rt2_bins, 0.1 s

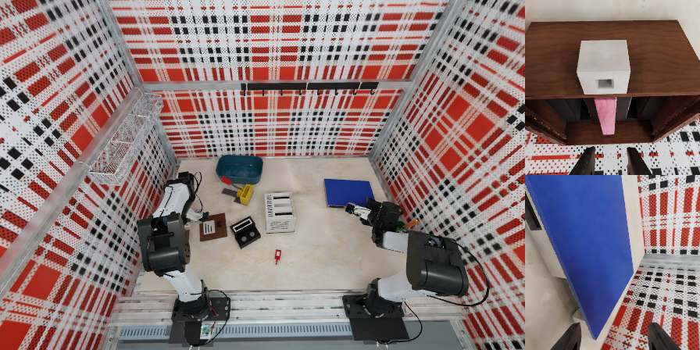R 374 -380 86, 88 -10 -47, 44 -20 87, 51. L 287 445 114, -7 51 -86, -99 -12 1, 24. Camera -138 87 896, 65 -1 -76, -1 -100 0

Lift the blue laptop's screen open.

0 127 127 121 127 132 129 115 128 128 128 128 128 128 191
